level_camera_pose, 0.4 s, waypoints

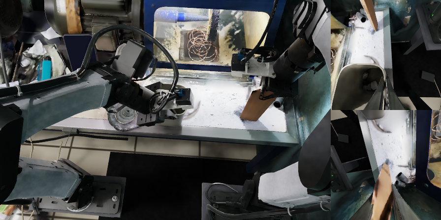R 239 536 325, -17 99 5, 23 -1 97, 22. L 18 595 290, 66 75 0, -10 9 -99, 4. Camera 680, 0 89 46, 100 0 0
R560634331483599505523499597022 L505649323566575500490509401004

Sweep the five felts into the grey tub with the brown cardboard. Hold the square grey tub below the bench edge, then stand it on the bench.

R560634331483598505523499597063 L504649322566575500490508401043
